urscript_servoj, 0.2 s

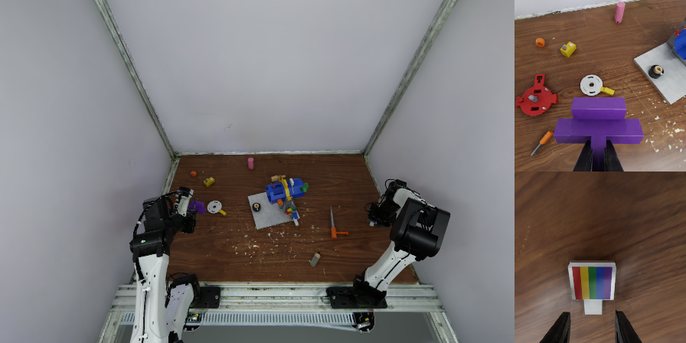R joints -30 107 69 -49 0 1, 295 -469 27, 3 -2 -100, -51 -86 0, 40. L joints 13 44 53 -55 21 19, 235 299 238, 71 -20 -67, -27 -96 1, 12. Camera -130 49 910, 64 2 -77, 0 -100 -2
servoj([-0.5205, 1.8634, 1.2015, -0.8592, 0.0020, 0.0230]) # right
rq_move(147) # right
servoj([0.2257, 0.7712, 0.9269, -0.9526, 0.3594, 0.3270]) # left
rq_move(224) # left

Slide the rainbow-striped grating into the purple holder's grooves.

servoj([-0.5198, 1.8964, 1.1870, -0.8429, -0.0003, 0.0126]) # right
rq_move(148) # right
servoj([0.2257, 0.7724, 0.9281, -0.9519, 0.3594, 0.3270]) # left
rq_move(255) # left
